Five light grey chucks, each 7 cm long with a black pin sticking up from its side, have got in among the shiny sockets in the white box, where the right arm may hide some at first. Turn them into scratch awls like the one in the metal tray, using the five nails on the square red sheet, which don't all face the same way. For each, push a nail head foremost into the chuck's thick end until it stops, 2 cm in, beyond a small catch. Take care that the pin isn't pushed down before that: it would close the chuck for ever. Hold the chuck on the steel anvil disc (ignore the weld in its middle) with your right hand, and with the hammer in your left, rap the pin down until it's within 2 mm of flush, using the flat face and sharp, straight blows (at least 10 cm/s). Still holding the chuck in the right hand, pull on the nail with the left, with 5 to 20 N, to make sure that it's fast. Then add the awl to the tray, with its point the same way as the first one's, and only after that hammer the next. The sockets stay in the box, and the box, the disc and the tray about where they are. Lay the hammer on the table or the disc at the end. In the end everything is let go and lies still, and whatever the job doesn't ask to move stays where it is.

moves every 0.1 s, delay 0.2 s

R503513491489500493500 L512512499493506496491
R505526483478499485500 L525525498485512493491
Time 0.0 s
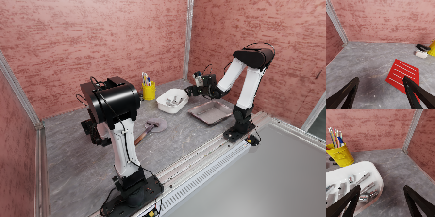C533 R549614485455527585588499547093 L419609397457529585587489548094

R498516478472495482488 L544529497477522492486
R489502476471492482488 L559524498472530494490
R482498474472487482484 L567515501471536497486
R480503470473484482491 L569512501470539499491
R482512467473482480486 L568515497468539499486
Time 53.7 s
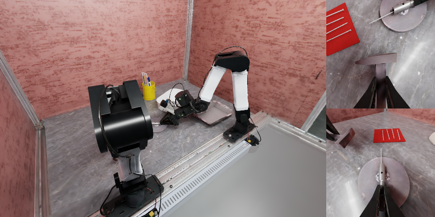C533 R499635419414552499500501600011 L460627385516589543595498468021

R496494501501500503490 L504525492495497495490
R496494501501500503490 L504519492495498495490
R496494501501500503490 L504513493496498496490
R496494501 L503510494496498496490
R496494501 L503510493495498496520
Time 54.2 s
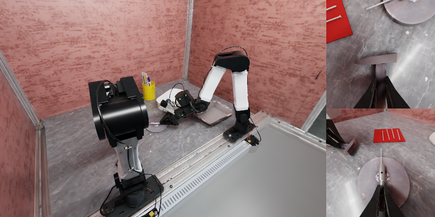C533 R499635419414552499500501600011 L461633384517590541595495471021

R496494501 L504510493495498496520
R496494501 L504510493495498496517
R496494501 L504511491494498496500
R496494500 L504510490494499496500
R497495500 L503507491495499497500
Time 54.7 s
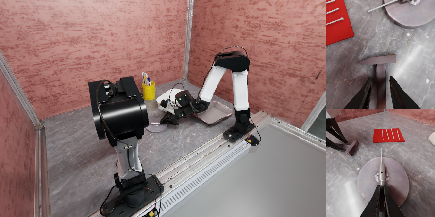C533 R499635419414552500500500600011 L461634384517589542596495472039

R497496500 L503505492496500498500
R498497500 L502503494497500499500
R499498499 L503496491495499499500
L503488487493499498500
L501477498491488497500
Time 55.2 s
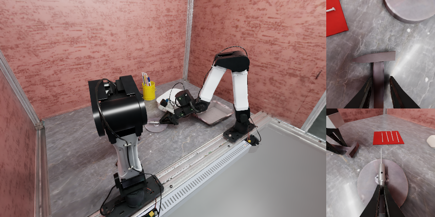C533 R498634419413550500500500600011 L461636382520590538596490473039

L498467513490477497500
L499473530486459494494
L502486537481445490494
L503499537476433487494
L501502536475427488500
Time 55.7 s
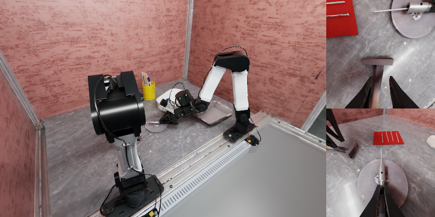C533 R498634419413550500500500600011 L462628390519593531598480502034

L500499536477423494495
L501497536478421499500
L503498537479422502500
L503499539480422504500
L501507533485435504500
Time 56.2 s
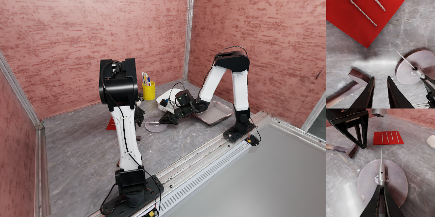C533 R498634419413550500500500600011 L464629407510598517557480580029

L499514524490448504500
L497517506492467504500
L496515498494481504500
L496509496496491504500
L496503497498496504500
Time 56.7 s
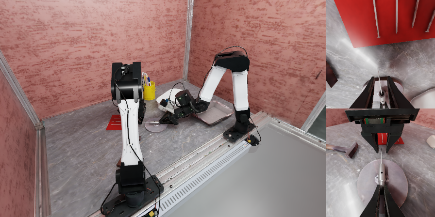C533 R498634419413550500500500600011 L466634417503600509502491600029

L496502497498498505500
L496502497498499505500
L496502497498500504500
L496502497498501504500
L497502497498501504500
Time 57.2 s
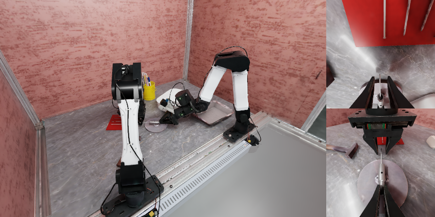C533 R498634419413550500500499600011 L466635417502600508498492600029

L498502498498501503500
L499502498
L499502498
hold
hold
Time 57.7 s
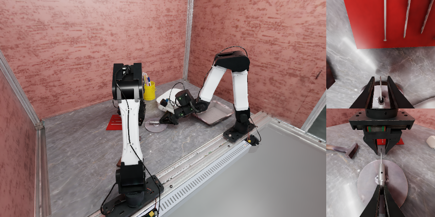C533 R498634419413550500500499600011 L465636416499600507499493600029

hold
L500498501
L500498501
L500498501
hold
